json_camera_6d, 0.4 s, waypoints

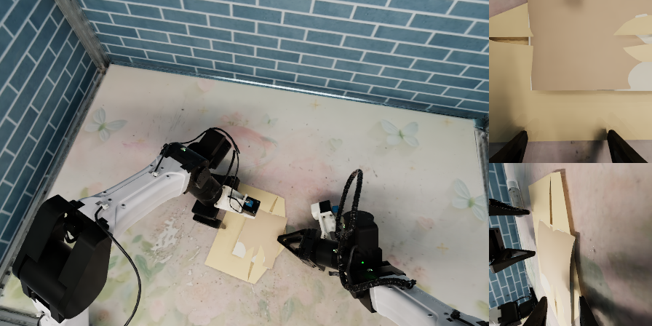R 96 183 730, -79 -8 61, 49 51 70, 29. L -39 116 764, 38 52 77, -38 84 -38, 80. Camera 763, 0 -42 -91
{"right": {"position": [0.096, 0.183, 0.730], "rotation": [0.369, -0.855, 0.365, 0.493, 0.513, 0.703], "gripper": 0.029}, "left": {"position": [-0.039, 0.116, 0.764], "rotation": [0.841, 0.146, -0.520, -0.381, 0.844, -0.378], "gripper": 0.080}}

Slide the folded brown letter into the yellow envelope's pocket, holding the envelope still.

{"right": {"position": [0.082, 0.185, 0.736], "rotation": [0.369, -0.843, 0.391, 0.490, 0.534, 0.689], "gripper": 0.030}, "left": {"position": [-0.040, 0.124, 0.771], "rotation": [0.847, 0.145, -0.512, -0.383, 0.834, -0.398], "gripper": 0.080}}
